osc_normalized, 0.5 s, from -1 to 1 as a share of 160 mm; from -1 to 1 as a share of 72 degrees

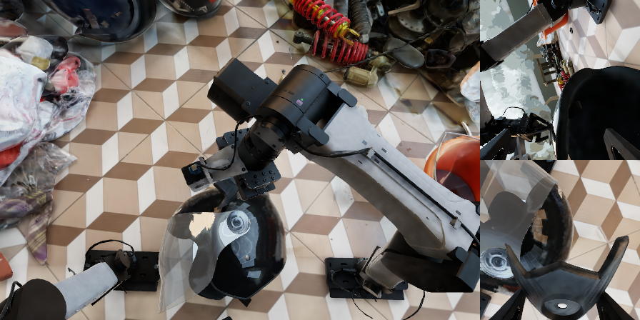R 180 24 255, -17 36 -92, 90 44 0, 72. L -85 14 219, 71 -67 -21, 3 33 -94, 94. Camera 54 4 725, 32 2 -95, 3 -100 -1

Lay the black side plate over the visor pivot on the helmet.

[-0.001, 0.005, -0.002, -0.002, 0.004, 0.000, -0.42, -0.001, -0.001, -0.001, 0.002, 0.001, -0.001, -1.00]
